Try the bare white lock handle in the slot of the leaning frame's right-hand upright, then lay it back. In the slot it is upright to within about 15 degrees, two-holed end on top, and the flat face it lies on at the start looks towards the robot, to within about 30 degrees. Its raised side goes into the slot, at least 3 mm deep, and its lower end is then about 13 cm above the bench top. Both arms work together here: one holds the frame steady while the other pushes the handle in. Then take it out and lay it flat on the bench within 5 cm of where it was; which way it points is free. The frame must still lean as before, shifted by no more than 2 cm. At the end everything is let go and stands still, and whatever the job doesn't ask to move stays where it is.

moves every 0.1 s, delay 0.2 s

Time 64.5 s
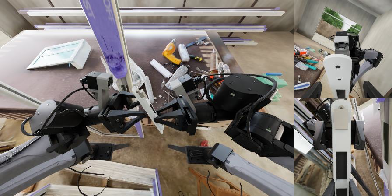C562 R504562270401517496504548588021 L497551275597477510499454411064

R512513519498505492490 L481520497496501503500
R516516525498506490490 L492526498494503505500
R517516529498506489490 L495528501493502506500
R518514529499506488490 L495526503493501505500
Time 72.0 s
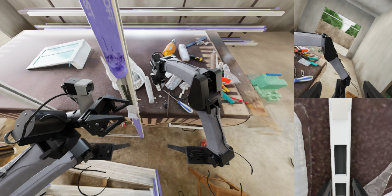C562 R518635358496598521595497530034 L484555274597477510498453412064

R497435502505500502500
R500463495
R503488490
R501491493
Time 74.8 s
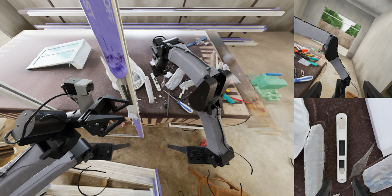C562 R517615359494596526595498530034 L484555274597477510498453412064

hold
hold
hold
hold
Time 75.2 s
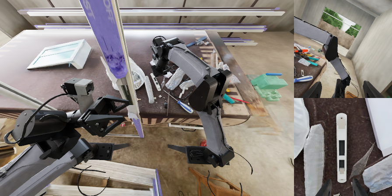C562 R517615359494596526595498530034 L484555274597477510498453412064

hold
hold
hold
hold
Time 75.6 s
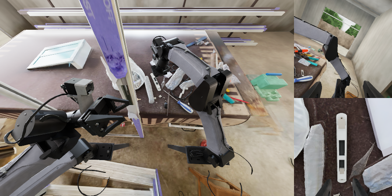C562 R517615359494596526595498530034 L484555274597477510498453412064

hold
hold
hold
hold
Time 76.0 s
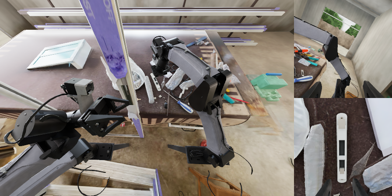C562 R517615359494596526595498530034 L484555274597477510498453412064

done
